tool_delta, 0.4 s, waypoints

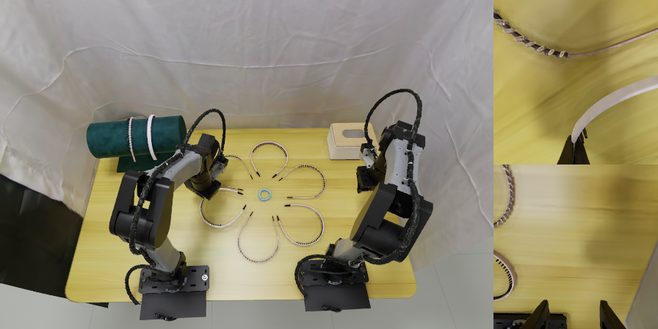R 358 804 386, 0 100 -2, 100 0 5, 45. L -136 889 410, 0 100 2, 82 1 -57, 3. Camera 925, 0 86 51, 100 0 0

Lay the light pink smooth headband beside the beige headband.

R500500500500500500499 L495503521499497501497
